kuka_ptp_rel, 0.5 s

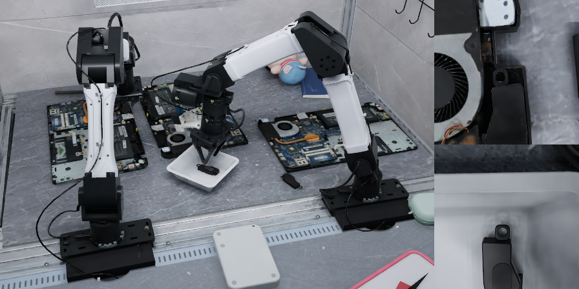R joints 61 113 81 -52 3 17, 198 31 54, 9 8 -99, 68 -73 0, 36. L joints -13 128 96 -32 -5 -10, 522 209 41, 45 -1 -89, -2 -100 0, 33. Camera -885 269 880, 79 -19 -58, -23 -97 0

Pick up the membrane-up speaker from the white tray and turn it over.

R: PTP_REL {A1 -0.73, A2 4.53, A3 0.41, A4 3.51, A5 -0.29, A6 -0.49}
R: GRIP(34.5)
L: PTP_REL {A1 -1.80, A2 1.86, A3 6.79, A4 -6.78, A5 -0.31, A6 -1.50}
L: GRIP(43.6)
